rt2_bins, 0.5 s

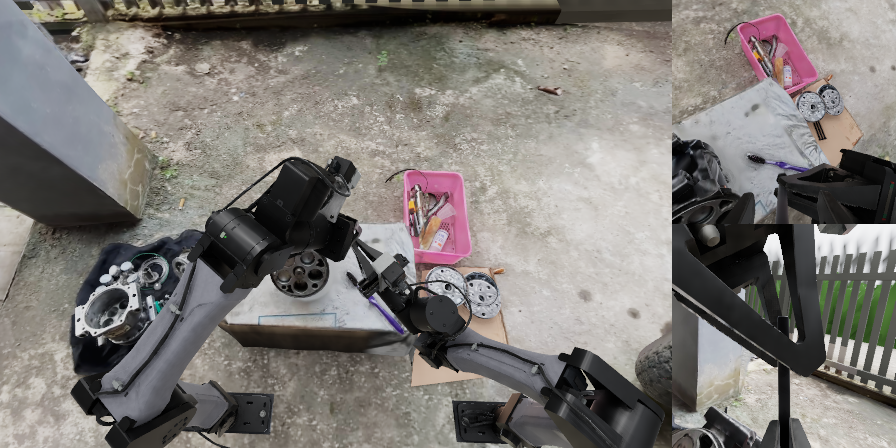R 298 28 534, 70 66 29, 64 -75 15, 7. L 306 45 584, 43 -50 -75, -53 -81 24, 40. Camera 50 47 1106, 45 3 -89, 3 -100 -2

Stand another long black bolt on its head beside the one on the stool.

0 129 128 127 127 129 128 255 128 128 128 128 127 128 143
